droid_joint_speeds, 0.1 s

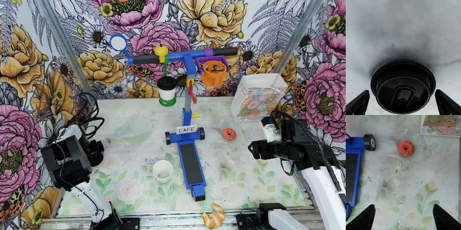R joints -1 54 66 -67 -5 -7, 234 -291 236, 57 9 -82, 15 -99 -1, 81. L joints 28 111 77 -56 0 -2, 311 469 28, 0 -1 -100, 50 -87 1, 93. Camera -109 72 860, 64 -2 -77, -3 -100 0

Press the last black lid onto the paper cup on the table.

[0.00, 0.00, 0.00, 0.00, 0.00, 0.00, 0.13, 0.00, 0.00, 0.01, -0.01, 0.00, 0.00, 0.00]
